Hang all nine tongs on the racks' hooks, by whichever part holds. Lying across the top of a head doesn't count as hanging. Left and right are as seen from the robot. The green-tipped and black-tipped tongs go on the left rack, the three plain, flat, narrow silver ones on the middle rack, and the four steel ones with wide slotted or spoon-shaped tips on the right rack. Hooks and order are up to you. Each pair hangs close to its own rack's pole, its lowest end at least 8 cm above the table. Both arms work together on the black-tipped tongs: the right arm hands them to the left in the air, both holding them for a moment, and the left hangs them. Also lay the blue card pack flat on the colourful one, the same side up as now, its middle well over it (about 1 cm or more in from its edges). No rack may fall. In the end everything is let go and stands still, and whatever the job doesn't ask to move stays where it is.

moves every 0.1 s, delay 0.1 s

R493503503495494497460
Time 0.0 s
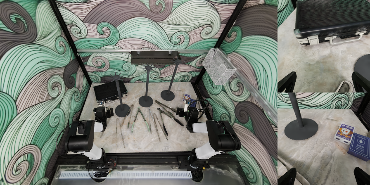C549 R597701382504542591600497497094 L430705379483551584598501519094

R486506506489489495460
R479505510485484493460
R475503512483481492470
R472506508481479491480
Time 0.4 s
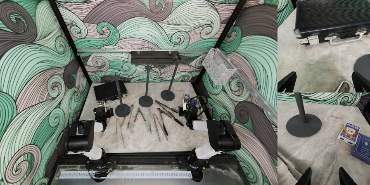C549 R594701385499550587600492505037 L430705379483551584598501519094

R471509504478478491495
R471513501477478491500
R472516499475478491500
R473518497474478491500
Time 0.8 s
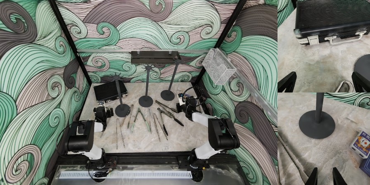C549 R587699391488563577595486526025 L430705379483551584598501519094

R474516496474478491500
R474515494475478491500
R474514492475478492500
R475514490475478492500
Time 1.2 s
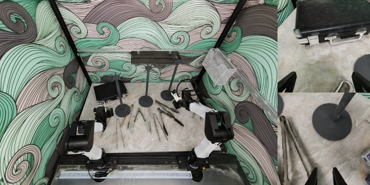C549 R580700394481578560587485547025 L430705379483551584598501519094

R477513490475478492500
R483513487480484494500
R485513485481485495500
R486513484481486495500
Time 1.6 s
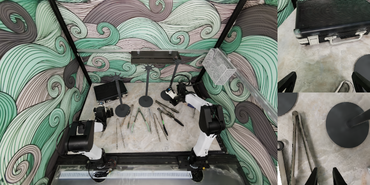C549 R574700396479588542576488564025 L430705379483551584598501519094

R485510490483486495500
R488508489486489497500
R490509486487490497500
R491509487487491497500
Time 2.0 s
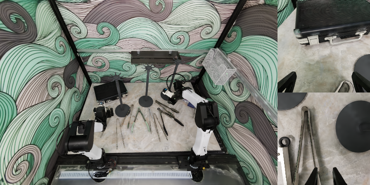C549 R571701396480593529568492573025 L430705379483551584598501519094

R489509491487490497500
R488509491486489497500
R490509489487491497500
R494508487489494498500
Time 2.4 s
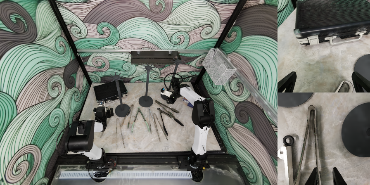C549 R569702397480596520562496579025 L430705379483551584598501519094

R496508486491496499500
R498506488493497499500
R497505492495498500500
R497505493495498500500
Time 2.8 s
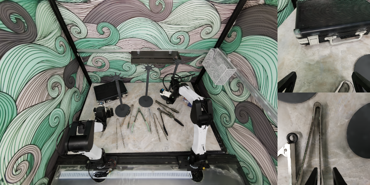C549 R568703396481597515559499581025 L430705379483551584598501519094

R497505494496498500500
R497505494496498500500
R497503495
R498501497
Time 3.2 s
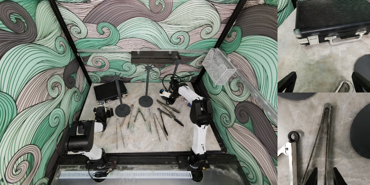C549 R568704394482598512558501581025 L430705379483551584598501519094

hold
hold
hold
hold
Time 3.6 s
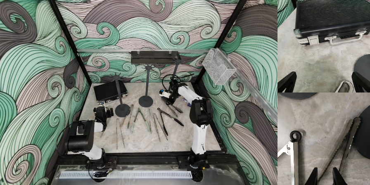C549 R567704394481598511557502582025 L430705379483551584598501519094

hold
R512498506501506500500
R524497510501511500500
R532498514501516500500
R540501516500519500500
R528510512500515500500
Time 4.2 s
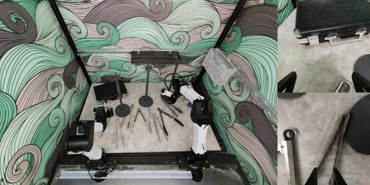C549 R573703396481597513564502577025 L430705379483551584598501519094

R514517508499509499500
R503521507500505499500
R497524506500503499500
R497521505500503498500
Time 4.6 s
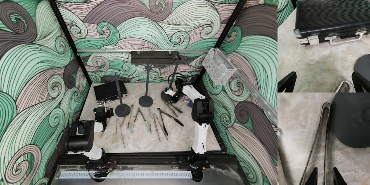C549 R578706399482597515570502571025 L430705379483551584598501519094

R499520503500503498500
R501518501500503498500
R503517500500503498500
R504517500499503498500
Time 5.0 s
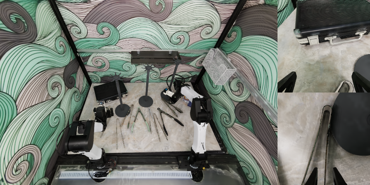C549 R576710401482597515570502571025 L430705379483551584598501519094

R504517500499502498500
R504518499
R504516498
R504513498
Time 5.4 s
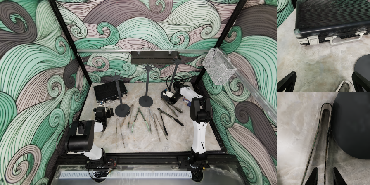C549 R576713401482597515570503571025 L430705379483551584598501519094

R504510498
R504509498
R504509498
R504508497
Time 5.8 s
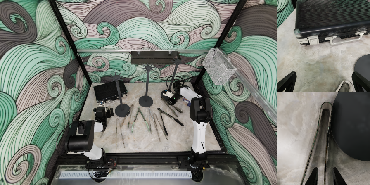C549 R576714401482597515570502571025 L430705379483551584598501519094

R504508497499502498500
R504507497
R503504499
R502502501
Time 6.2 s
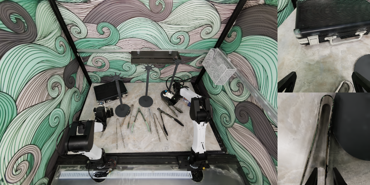C549 R577716400483597514571502570025 L430705379483551584598501519094

hold
hold
hold
hold
